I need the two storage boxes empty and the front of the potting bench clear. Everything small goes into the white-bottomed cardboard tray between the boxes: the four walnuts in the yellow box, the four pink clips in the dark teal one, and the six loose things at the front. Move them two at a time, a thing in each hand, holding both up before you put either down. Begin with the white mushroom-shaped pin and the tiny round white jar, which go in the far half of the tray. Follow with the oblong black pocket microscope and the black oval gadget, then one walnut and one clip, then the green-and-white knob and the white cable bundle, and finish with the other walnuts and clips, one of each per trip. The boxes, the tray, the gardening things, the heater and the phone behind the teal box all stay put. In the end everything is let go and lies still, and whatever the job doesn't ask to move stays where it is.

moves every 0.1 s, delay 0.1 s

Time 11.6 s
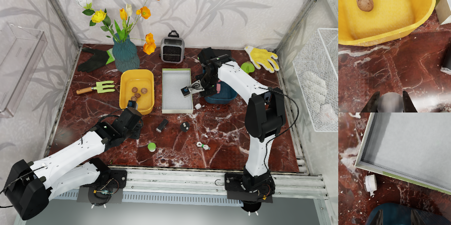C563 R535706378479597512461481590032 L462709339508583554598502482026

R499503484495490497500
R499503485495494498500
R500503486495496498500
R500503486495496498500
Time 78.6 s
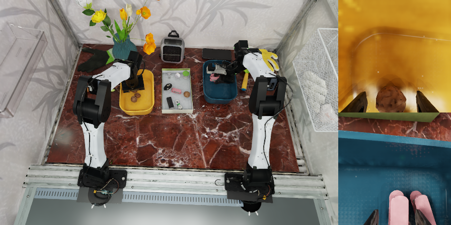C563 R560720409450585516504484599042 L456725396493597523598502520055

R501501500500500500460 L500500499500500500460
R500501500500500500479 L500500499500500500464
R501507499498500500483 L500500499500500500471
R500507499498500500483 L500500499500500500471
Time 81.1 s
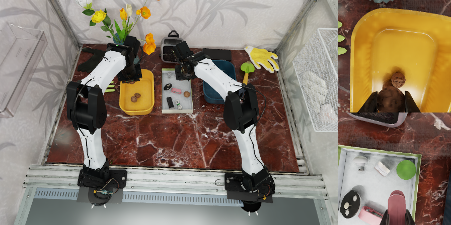C563 R517705405497587548600498509017 L457702393493597523598502521030

R486507505502514501490
R484504506502508502490
R489502506503504501490
R494502504503502500490
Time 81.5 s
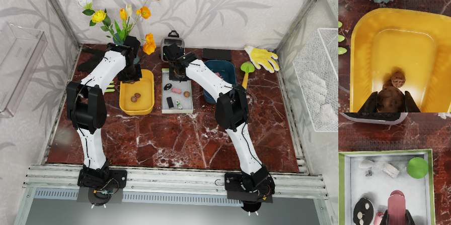C563 R511707406501588548600500497017 L457702393493597523598502521030

R498501504502502499490
R498501504
R498501505503501499490
R498501505503501499490
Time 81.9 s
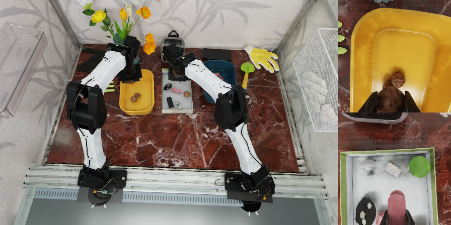C563 R511707406501588548600501496017 L457702393493597523598502521030

R498502505503501499490
R498502504
R498501504
R498498503
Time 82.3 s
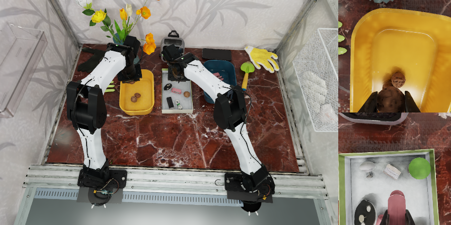C563 R511708406503587549600499495017 L457702393493597523598502521030

R499496502
R499496502
R499498500
R500498500
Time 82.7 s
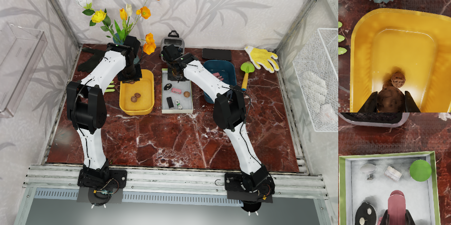C563 R510708407503587550600499495017 L457702393493597523598502521030

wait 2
R499506502501500502490
R497514504502499502490
R497525504502500502490
R498530504502500502490
R499529503
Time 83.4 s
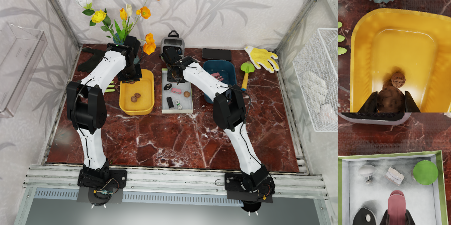C563 R510713408502586551600500495017 L457702393493597523598502521030

R500527501500500501490
R502521499
R503518498498500500490
R504516496497500499514
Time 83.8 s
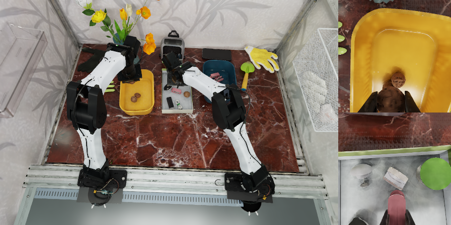C563 R510719408502585552600501495017 L457702393493597523598502521030

R504512496497500499511
R503511496497500499509
R503511497
R503511496
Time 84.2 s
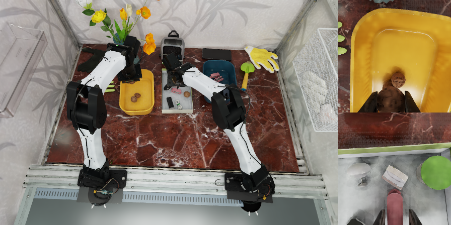C563 R510720408502586552600501495027 L457702393493597523598502521030

R503511496
R503501497
R503490497
R507474494497501498500
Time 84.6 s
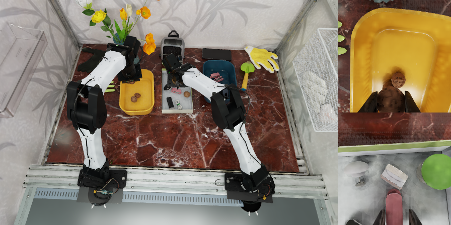C563 R510721407502586551600500495027 L457702393493597523598502521030

R510458493496503498500
R519443494497515502500 L507498493500502500490
R528433494498527505500 L514496487500504500490
R543449497497536509500 L525493477500506501490
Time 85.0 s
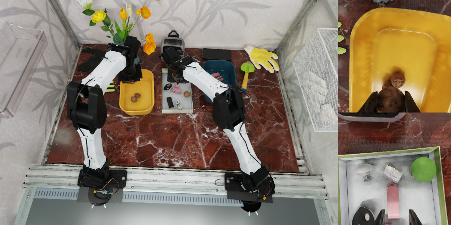C563 R511709407504587550599502489027 L458702393493597523598502520030

R559470501496541511500 L532491468500506501490
R574499502493542510500 L542490467501506500490
R577503503494542511500 L549489469502506500490
R570497501497539511500 L557494481500509499490
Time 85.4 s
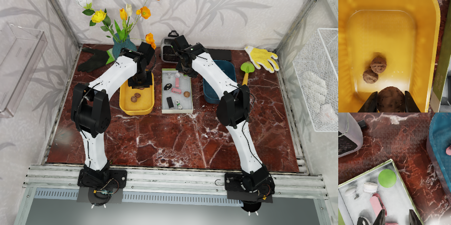C563 R526703410513589543587510452027 L471703385494597522599504509030

R561486500500535512500 L561500489498512499490
R550482500502530511500 L563505513499513498490
R544483500502526510500 L563514528500513497490
R536488500502521508500 L548529528500511497490
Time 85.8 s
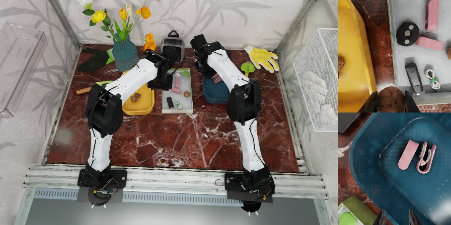C563 R547707411521592534564514424027 L494702384499597526600502494030

R530492498501517507500 L534538522501510497490
R523490497501511504500 L516542509500506499490
R519486498502507502500 L507540506501502499490
R511483498502504501500 L501538500499501499490
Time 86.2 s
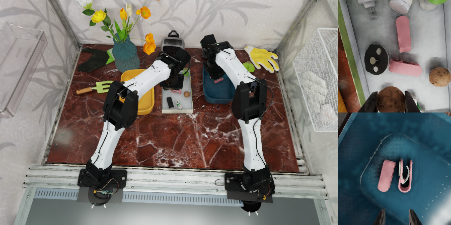C563 R557710411523593529549514414027 L504713391502596527599501487030

R507482498502502501500 L498536497498500500490
R505480498503501501500 L498528495497501501490
R504480498 L497523493497501501490
R505480498 L497515494497501501514
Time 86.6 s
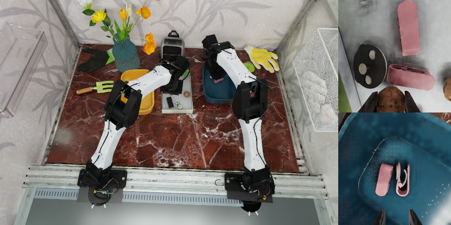C563 R558710411524593528548514413027 L504722390501597526599502487030

R505480497 L497511495498500500511
R504482498 L498508496498500500509
R504487498 L498508495
R502496498 L498508494
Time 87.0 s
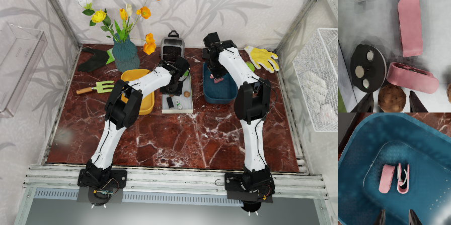C563 R559706411523592531547518414027 L504723390501597526599502487040

R501503498 L497508494
R501506498 L498497495
R500505499 L499486496
R500504499 L499468494497502500500
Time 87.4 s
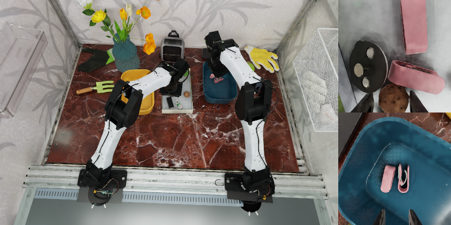C563 R559705411523592532547518414027 L503725389500597524599503487040

R500503500 L498451493496503500500
R500503500 L492433493500510498500
R500503500 L484426490502516496500
R500503500 L460442481504521496500
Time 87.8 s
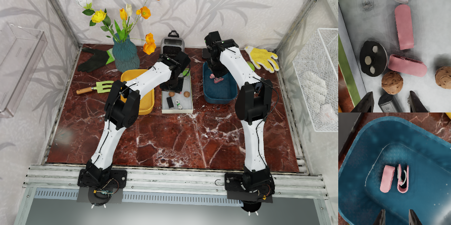C563 R559705411523592532547518414027 L503714389502597523598503483040

R500503500 L441455478507522495500
R500503500 L430473479506521496500
R500503500 L434482490506519496500
R500503500 L447489503507517496510
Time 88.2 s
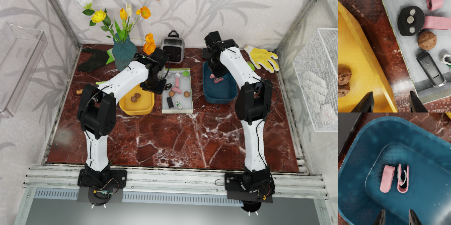C563 R559705411523592532547518414027 L482705381506597522594502467040

R500503500 L455493506506515496510
R500503500 L466495509506513496505
R500503500 L472495511506510496500
R500503500 L479493509506506497500
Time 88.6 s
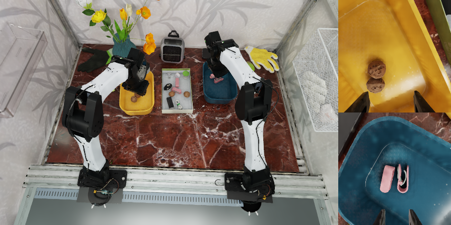C563 R559705411523592532547518414027 L465709383508597521591501459050

R500503500 L482491507505502499500
R500503500 L490489504505501499500
R500503500 L496487503504501498500
R500502500 L499487502504501498500
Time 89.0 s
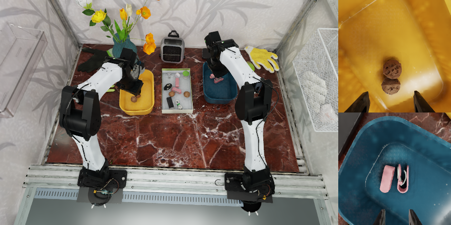C563 R559705411523592532547518413027 L459710384508597522590502457050

L499486502504501498500
L499486502504501498500
L499486502504501498500
L499487502504501498500
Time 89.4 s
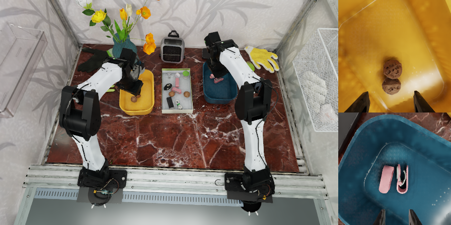C563 R559705411523592531547518413027 L459710384508597522590502457050

L500489501503500498500
L501495500
hold
L501502499
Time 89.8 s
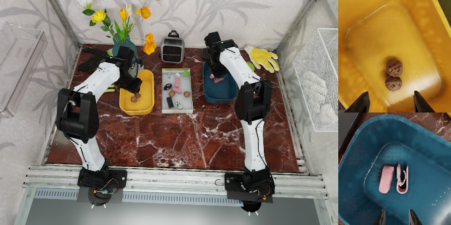C563 R559705411523592531547518413027 L459706385510596526590502456050

L501502500
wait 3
R502507506501499501500 L503509507501499500506
R505515512502499502500 L507517514502499500506
R506529513503499502500 L508531516503500499500
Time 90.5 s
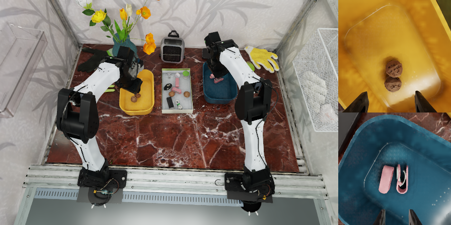C563 R560706411523592531547518413027 L459706386511596527590502456054

R505541512503500501500 L508545515502500499500
R502543506 L505549507499500500500
R498535505502499501500 L505544503
R498524503501499501500 L504531501498500500500
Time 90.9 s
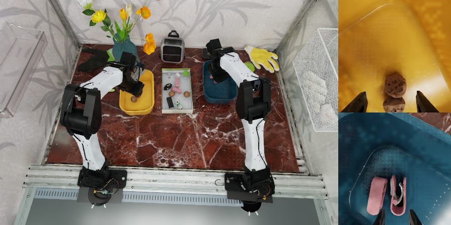C563 R563718412524592530546517413027 L460717388511596528590502456055

R498516501500499500500 L503523498498500500500
R498511500 L503517499
R499508498 L503514498
R499507498 L503512498
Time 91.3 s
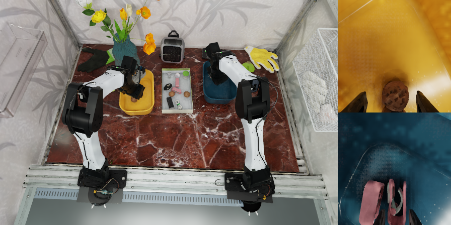C563 R563721413524592531546517413027 L460722388511595528590502456055

R499506498 L503512498497500501500
R499505499 L503512497497500501500
R499505499 L503512497497500501500
R499504499 L502510498
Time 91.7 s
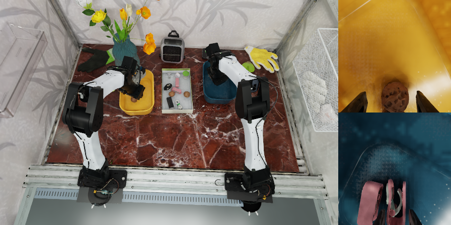C563 R563722412524592530546517413027 L460723388511596527590502456055

R499503499 L501506499
R499501500
R498501500
hold
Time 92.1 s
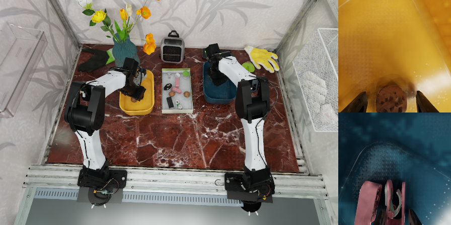C563 R563723412524592530546517413027 L460725387511596525590502456055

hold
R500500500500500501472 L499499500500500500460
R500500500500500501472 L499499500500500500460
R500500499500500501481 L499500500500500500464
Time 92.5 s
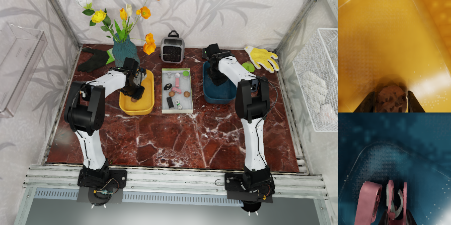C563 R563723412523592530546517413019 L461725387511596525590502456033

R499500499500500500481 L500500500500500500471
R499500499500500500481 L500499500500500500471
L500500500500500500471
R500490500 L499492500
R500480499 L499484500
R499462495497498500490 L499470496498500501490
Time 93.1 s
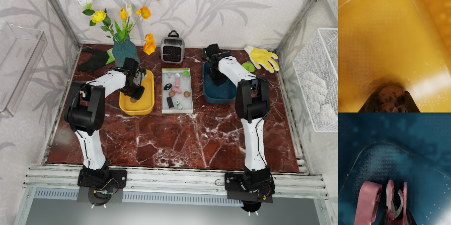C563 R563723412523592530546517413019 L460725387511596525590502456029

R498446492496496500490 L499457494497500501490
R483431489495480498490 L498445491
R470428483493464495490 L495439487499501500490
R447442479494455493490 L495442488502500500490
